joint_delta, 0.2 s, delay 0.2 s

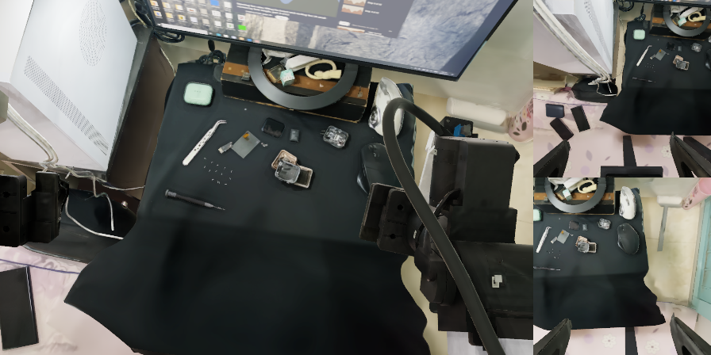R joints 4 82 82 -66 3 8, 326 -183 358, 42 -1 -91, -7 -100 -2, 85. L joints 13 78 98 -84 6 10, 278 250 437, 46 1 -89, 4 -100 0, 92. Camera 173 -28 949, 28 4 -96, 13 -99 0

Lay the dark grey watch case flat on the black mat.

R559568464582537589493
